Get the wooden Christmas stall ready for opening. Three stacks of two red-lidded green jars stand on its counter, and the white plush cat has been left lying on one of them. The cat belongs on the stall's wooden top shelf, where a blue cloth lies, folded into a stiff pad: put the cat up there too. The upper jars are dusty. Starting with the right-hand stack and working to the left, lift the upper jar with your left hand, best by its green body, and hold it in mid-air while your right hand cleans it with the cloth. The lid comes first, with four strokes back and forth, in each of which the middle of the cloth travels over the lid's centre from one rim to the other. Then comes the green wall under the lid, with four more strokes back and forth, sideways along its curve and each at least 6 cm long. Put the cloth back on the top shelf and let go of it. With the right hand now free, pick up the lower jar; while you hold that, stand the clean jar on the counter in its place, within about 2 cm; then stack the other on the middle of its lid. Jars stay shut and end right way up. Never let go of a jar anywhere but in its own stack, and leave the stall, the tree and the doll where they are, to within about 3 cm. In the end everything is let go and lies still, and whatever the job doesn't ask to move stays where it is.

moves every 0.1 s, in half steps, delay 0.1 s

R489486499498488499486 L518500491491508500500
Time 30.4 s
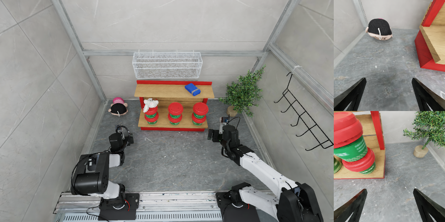C550 R572687370500553585600504498094 L425707375486546588599502515094

R480474499497476496486 L535498485483518498500
R466452505496464495492 L552468478483528498500
R453426512497454496500 L567438481486536497500
R447402520504448497500 L574406484493538496500
R447400520504446497500 L575396485495540497500
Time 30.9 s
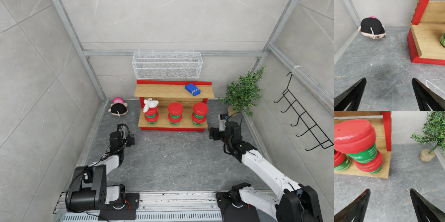C550 R568677372485553584599504515081 L432698372498550586600502502094

R449400516502446496500 L580392481495542497500
R445396514503444499500 L581388479495542497500
R446390512504444500500 L584384478495544497500
R448390513506446501500 L583382476496544498500
R460406513507460499500 L583390476494544499500
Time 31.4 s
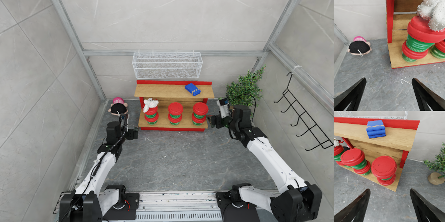C550 R560654378461547579590502543081 L446673371519548586598500478094

R472422515507472499500 L583398476490544497500
R483456507503482499500 L568412490496534498500
R492478503501490498500 L553434503498524499500
R495494497 L537456508502516501500
R496494498 L528462510504512500500
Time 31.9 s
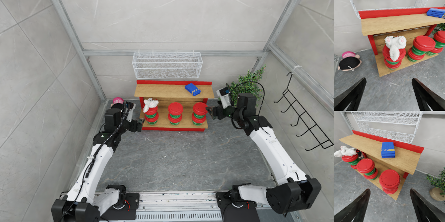C550 R557645381453544576585501552081 L457656371535547581592499461094

R496492498 L521456511507508499500
R496490500 L521460516510506498500
R497488501 L519468519510506498500
R497488501 L517476520507504499500
R497488501 L515472524510502498500
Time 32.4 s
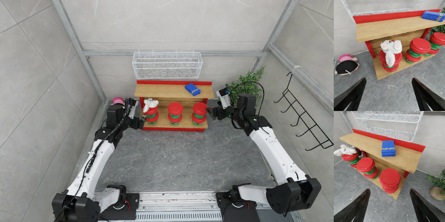C550 R557645381453545576585501552081 L460655374537548580591499458094

R497488501 L515464524513502498500
R497488501 L512462520513500498500
R497488501 L510468516510500498500
R497488501 L507474513507502499500
R498494499 L506476510507502499500
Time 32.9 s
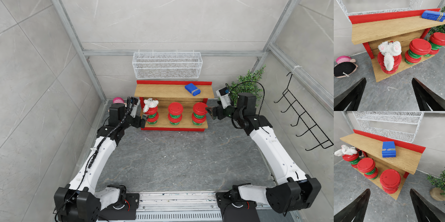C550 R557644381452545575585501553081 L462654376538547579590499457094

L504474509507500499500
L503472506510500498500
L503472506510500498500
L503472506510500498500
L503472506509500500500
L503474506509500500500
L503474506507500499500
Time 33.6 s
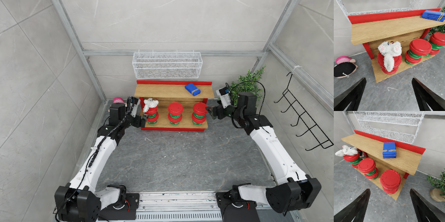C550 R557644381452545575584500554081 L462654376539547579590499457094

L503476506507500499500
L502476505507500499500
L502478505507500499500
L502480505507500499500
L502480505507500499500
L502480505507500499500
L502480505507500499500
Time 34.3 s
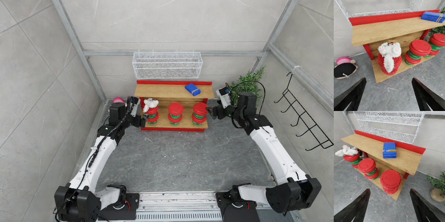C550 R557644381452545575584500554081 L462654377539547580590499457094

L502480505
L503482504
L501484503
L501484503
L501486503
L501486503
L501486503
L501486503
L501486503
L502486501
L505482512
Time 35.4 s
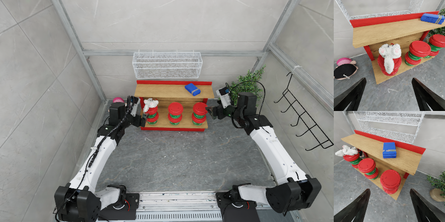C550 R557644381452545575584500554081 L462653377539545580590500457094

L509478521
L522474545507500499500
L533476562507500499500
L538488574507500499500
L536494573506498497500
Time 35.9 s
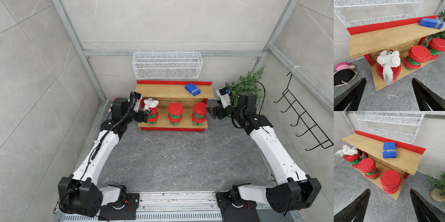C550 R557644381452545575584500554081 L467650385541544580589501455094

L526496559506496497500
L521500547504496497500
L516500538
L515502532
L512506529501498498500
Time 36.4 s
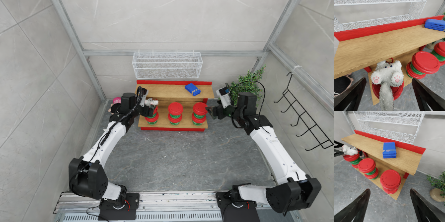C550 R557644381452545575584500554081 L472653393540543581589501455094

L512506524
L509498518
L508498515
L508500515501500498500
L509504518
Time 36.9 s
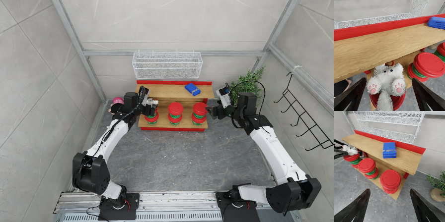C550 R557644381452545575584500554081 L473655397540543581589501455094

L510508516498500499500
L507504513
L507500508
L504498505
L504498505
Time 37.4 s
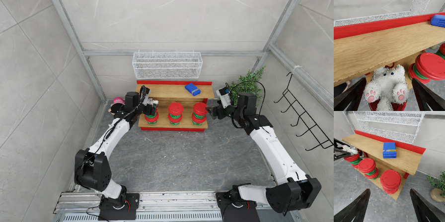C550 R557644381452545575584500554081 L474657398540544580589501455094

L504498505
L504498505
L504498505
L504498505
L502498505
L500498504
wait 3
L499500502500500500460
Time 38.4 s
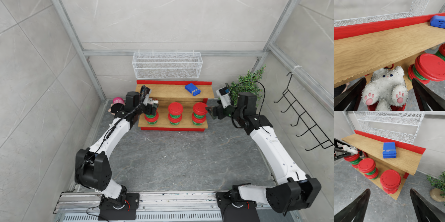C550 R557644381452545575584500554081 L474656399541544580589500455094

L500500500500500500460
L500500500500500500460
L501502498500500500460
L499500493497500501460
L498498487497500501460
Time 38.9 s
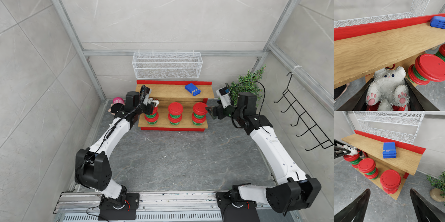C550 R557644381452545575584500554081 L474656399540544580589500455060

L493500469493500501460
L491500452490498502490
L491486426489500503490
L493474406489500503490
L494482420492502503490
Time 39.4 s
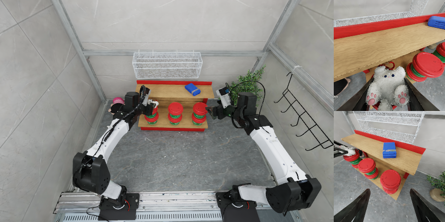C550 R557644381452545575584500554081 L474654394540545580589500455060

L497478437487506504490
L498478452479508505490
L497448489487510504490
L495414522500510500490
L497442553500510500490
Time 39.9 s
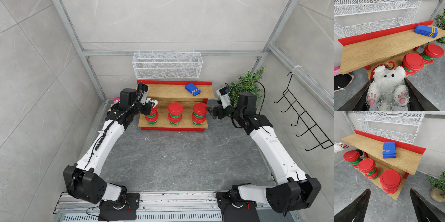C550 R557644381452545575584500554081 L475637389542545579588500453060

L494486567495508502490
L495518561489508503490
L497526557491508504490
L496514550495508502490
L497502546499506502490
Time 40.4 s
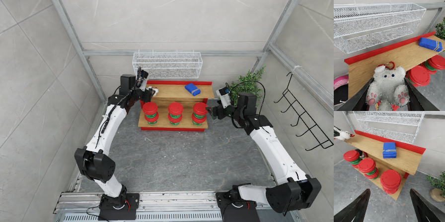C550 R557644381452545575584500554081 L474635403543545578588499452060

L498500539499506502490
L498504521499506502490
L499512515
L498516512499504502490
L498516517
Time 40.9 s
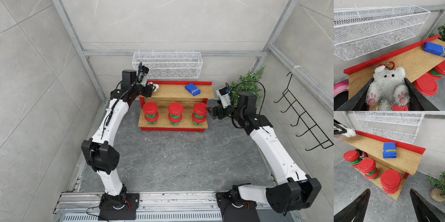C550 R557644381452545575584500554081 L475635410544544578587500451060

L497514519
L497508519504502502490
L497502514
L498502508
L500508504502502501490
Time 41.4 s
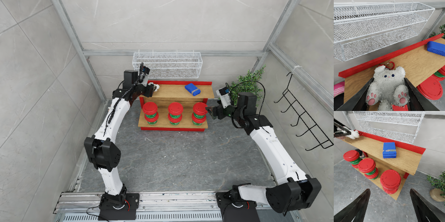C550 R557644381452545575584500554081 L475637413544544578587499451060

L499512502
L497516501
L497516501
L497518501
L496518498
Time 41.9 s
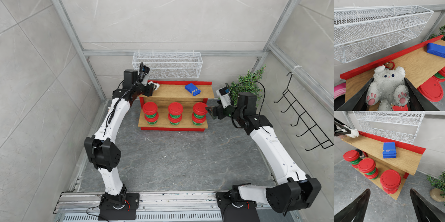C550 R557644381452545575584500554081 L475636413544543579587500451060

L496518500
L496518500
L498518499
L498518499
L498518499
L496518500
L496518500
L496516498
L498516499
L498516499
L498514499
L498514499
L498514499
L498514499
L498514499
L498514499
L498508499
hold
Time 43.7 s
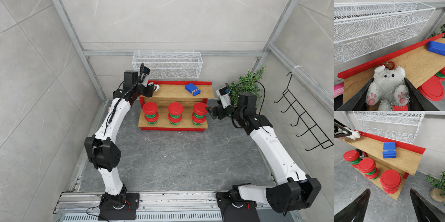C550 R557644381452545575584500554081 L475638413544544578587500451060

hold
hold
L497488496505502498490
L497476492508502497490
L496488491508502497490
L495492488505502498490
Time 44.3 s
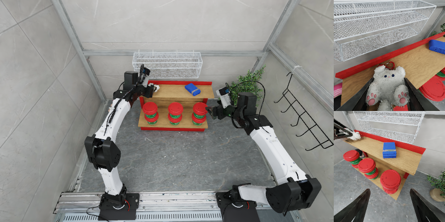C550 R557644381452545575584500554081 L475640414545544578587500450060

L494494486
L494488486503502499490
R492494511497504501500 L494488486503500499536
R483492523496506500500 L494486486500500500536
R472478544496508500500 L493480478500500500530
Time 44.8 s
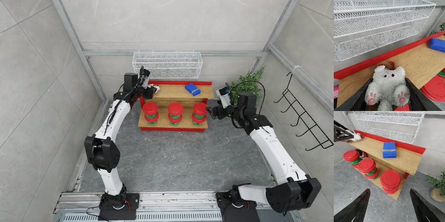C550 R557645382453546575585501553081 L475642414546543578586500449093

R463460562496508500500 L492468473500500500500
R467452559497508501500 L491466470
R469450560499506502500 L486454459497502501500
R468456558499506502500 L481442450
R460456565 L480430442
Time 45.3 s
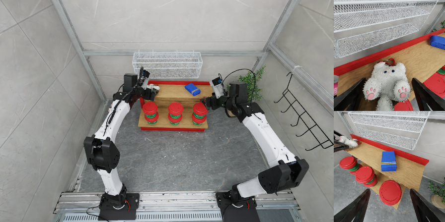C550 R550639393453547575585501552081 L474642412545546576586499449094

R470470545 L486436450
R470476545504504502500 L482438443
R469478551507504504500 L474444437501502498500
R463470562512502504500 L470450432
R464492560509502505500 L478438425511492497500
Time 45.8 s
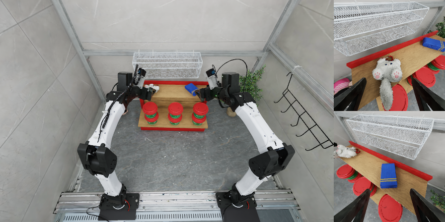C550 R542634405453546575585500553081 L469634404545545577586499449094

R470514552507502504500 L491430423522484493500
R481516535504502502500 L511454418523478490500
R488510523 L529466423527476487500
R493506514502502501500 L531478440523478487500
R493500510 L529488450520476488500
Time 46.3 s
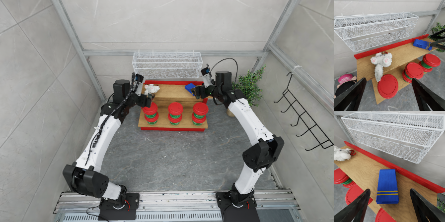C550 R540638410453546575585500553081 L474631388542537583589501454094

R493498510 L522492453520474488500
R493498510 L529502441518476487500
R494498508 L513488457515480488500
R493498510 L514482460516480486500
R493498510 L520484458518480487500
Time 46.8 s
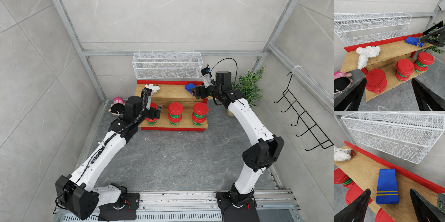C550 R540638410453546575585500553081 L481636379537530588592501461094

R493498510 L532504442516480486500
R494498508 L545512449514484487500
R494498508 L543512466514484487500
R494498508 L544514480511486488500
R494498508 L530506491510486489500
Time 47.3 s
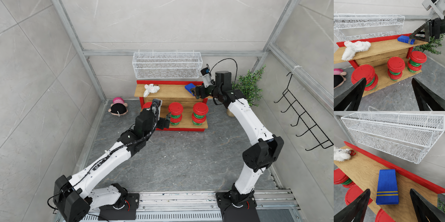C550 R540638410453546575585500553081 L493643369536524590593501462094

R495498509 L538514497507488490500
R494498508 L547522497507490490500
R495498506 L562532494507492490500
R495496506 L547526495505492491500
R495496506 L547522497506490489500
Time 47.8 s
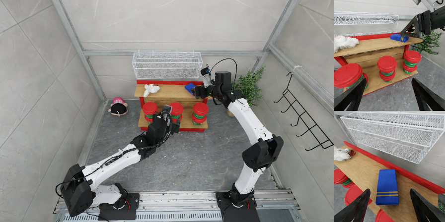C550 R540639411453546575585500553081 L506651367537522591593501462094

R495496506 L548516498508490489500
R495496506 L564526495507492490500
R495496506 L545524496505492491500
R495496504 L547520497505490491500
R498496504 L550512499506490488500
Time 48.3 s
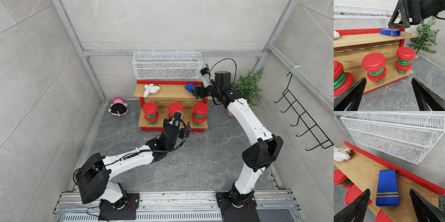C550 R539639411453545576585500553081 L516657367537519591593501463094

R501494503 L567518497506492488500
R501494503 L551506497506492489500
R501494503 L548498498506492488500
R501496503 L550498499508492489500
R501494503 L565514500507494490500
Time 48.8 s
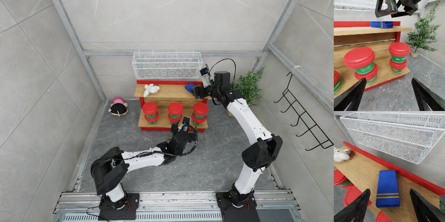C550 R539639411453545576585500553081 L528665366536516592593501464094

R500494500 L549514496504496493500
R502494501 L539514507502496496500
R502494501 L531504518502498496500
R500494500 L535504523501498498500
R500494500 L532514521
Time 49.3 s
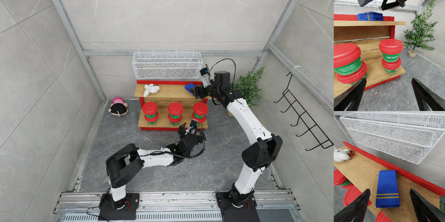C550 R539639411453545576585500553081 L537671367537516592593501463094

R500494500 L528512515499502502500
R500494500 L522506518
R500494500 L517498520500500500500
R500494500 L512494524
R500494500 L509494523
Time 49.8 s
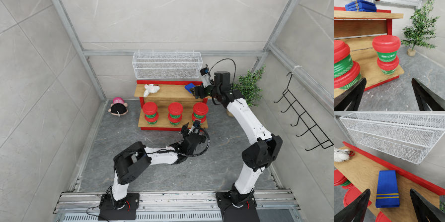C550 R539639411453545576585500553081 L541675370537518591592502462094

R500494500 L509498521499496502500
R500494500 L508498520
R500494500 L506498514
R500494500 L500500513499496502500
R500496500 L499502511
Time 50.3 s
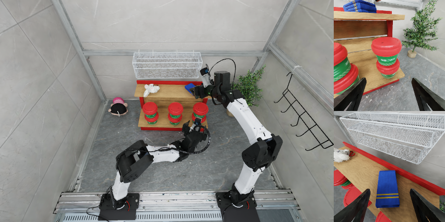C550 R539639411453545576585500552081 L542675372537517591593501462094

L501502507
L502500505
L502498505
L502498505
L502498505
L500500504
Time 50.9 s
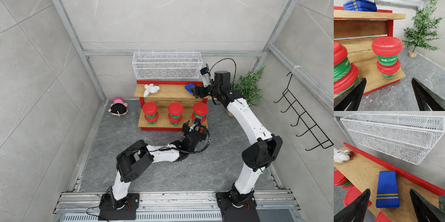C550 R539638411453545576585500552081 L543675373536517592593501463094

hold
L496504503
L496504503
hold
hold
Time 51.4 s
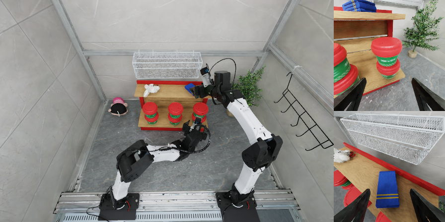C550 R539638411453545576585500552081 L543675373536518591593502463094

hold
hold
hold
hold
hold
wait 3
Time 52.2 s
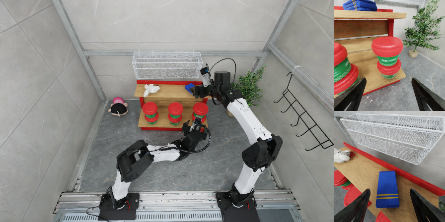C550 R539638411453545576585500552081 L542675374535518592593502464094

R492498498504496502500
R486494497505492503500
R482512500504490502500
R479528501502488501500
R482538500498490499500
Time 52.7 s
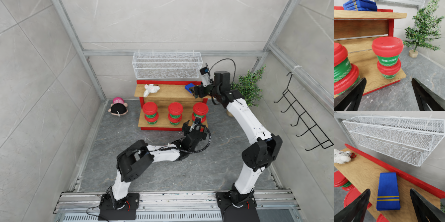C550 R538639412451543576584500554081 L542675374535518592593502464094

R487538500496492498500
R489522499499494497500
R492514498
R494512499499496497460
R495512497499496497460
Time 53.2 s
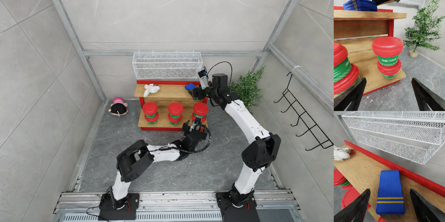C550 R537642412450544575584501555071 L542675374535518592593502464094

R496512498499496497460
R496512498499496497460
R496512498499496497460
R496512498499496497460
R496512498 L504500502
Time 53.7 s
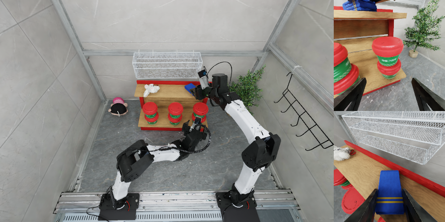C550 R536642412450543575583501555049 L542675374535518592593502464094

R497512496 L504500505500502500500
R502500488493496496490 L511504522499504502500
R509490482490496497490 L515508537
R520470461492488498490 L521510554498506504500
R529452445496480498490 L525512560497506505500
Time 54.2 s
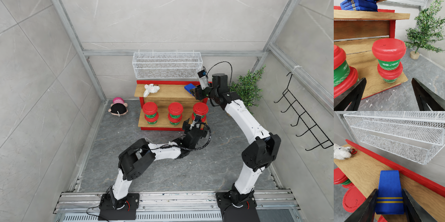C550 R536642410448545573582501558049 L543675380534517593594502466094

R530448443500480500490 L525512547497508505500
R542446427502474501490 L525510542497508505500
R545444413504468502490 L527510539497508505500
R548452408505466503490 L528508542498506504500
R550466404501466503490 L524506537498506504500
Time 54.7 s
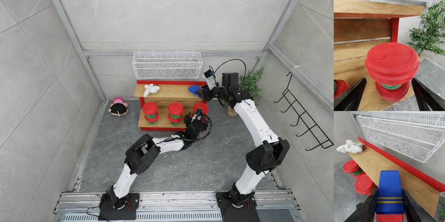C550 R543637403440545566574501567049 L546675390533518593594502466094

R547480405498466504490 L517506527499504502500
R544486412496468503490 L517506520
R534490423495472502490 L514506512
R529486436497478501490 L512506506499506502500
R528484447499484502490 L510506503
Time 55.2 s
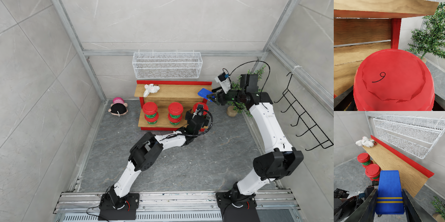C550 R554634391431545557564502577049 L548675396533518593594502466094

R528476456501490503490 L508504502
R525470461504492502490 L509504500
R521466464504494502490 L509504500
R516464465504494502490 L509504500
R509466469504496502490 L510504498
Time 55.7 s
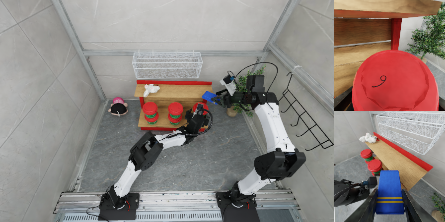C550 R560635388429546553561503579049 L549675397533518593594501466094

R508470475 L508504497
R509472482504502502490 L508506497
R514470487504504502490 L508506497
R513470489505504503490 L508506497
R508470489505504503490 L508506497
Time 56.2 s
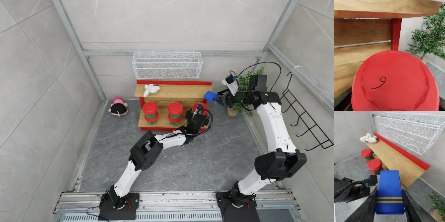C550 R561635387429546553561503579049 L549675397533518593594501466094

R506470488 L508506497
R503470486 L506504497
R504472484 L505502498
R504472484
R504472484
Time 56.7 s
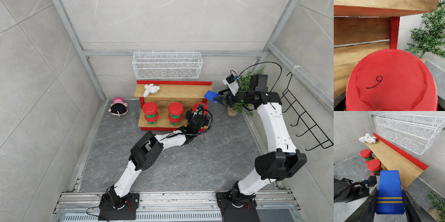C550 R562634388429545554561502579049 L550676397535518592593502464094

R504472484
R504472484
R504472484
R503474486
R501482489
R500492496
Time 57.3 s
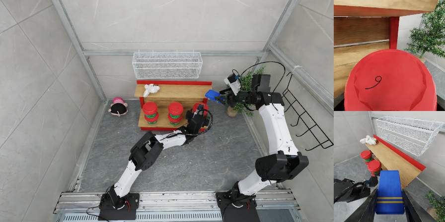C550 R562631386430543556562500578049 L550676397535518592593502464094

R499500497
hold
hold
L500500500500500500460
L500500500500500500460
R499508493495498502490 L500500500500500500460
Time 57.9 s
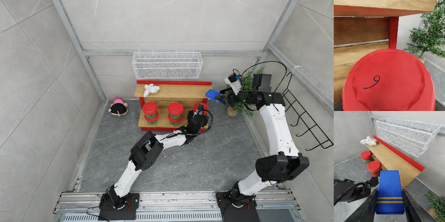C550 R562631386430543556562500578049 L550676397535518592593502464077

R498514486493498501490 L500498500500500500460
R497516458493496501490 L498470499505498496460
R496516430495494502490 L496442498507498490490
R496514435496494500490 L497442496508498489490
R495510427497494501490 L499422484512502486490
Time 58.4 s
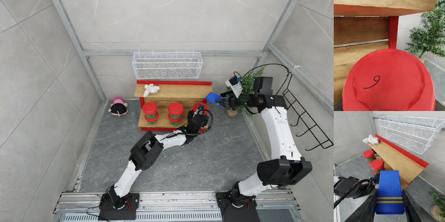C550 R563631378429544555562503578049 L550676397535519592593502464077

R496516426496494500490 L502402470516504482490
R497530415491494500490 L502382458519508476490
R498526436494494499490 L498382461519508476490
R497522433496494500490 L491376443520510474490
R497526428494492499490 L486368432521514473490
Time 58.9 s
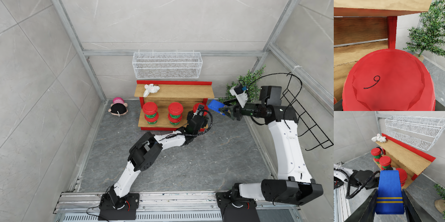C550 R562631365428544554561503579049 L550676395537520591592503462077

R497528444494494499490 L485368442522510471490
R495524436494492499490 L485362438523512469490
R494524459493494501490 L491364457524508467490
R497526471491494500490 L490370463523506469490
R493524467494496499490 L484366449523512469490
